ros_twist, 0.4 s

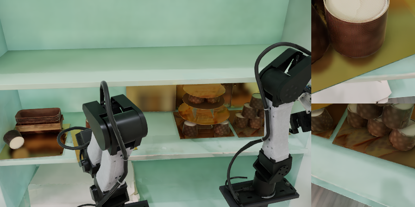R 142 -411 141, 77 14 -62, 17 -98 -1, 91. L 253 226 12, 76 -24 -60, -26 -96 6, 17. Camera -571 253 680, 85 -21 -48, -24 -97 0

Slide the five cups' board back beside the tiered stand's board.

right_twist: {linear: {x: 0.000, y: 0.000, z: 0.000}, angular: {x: 0.00, y: 0.00, z: 0.00}}
right_gripper: {position: 0.092}
left_twist: {linear: {x: -0.025, y: 0.121, z: -0.006}, angular: {x: 0.00, y: 0.00, z: 0.21}}
left_gripper: {position: 0.001}
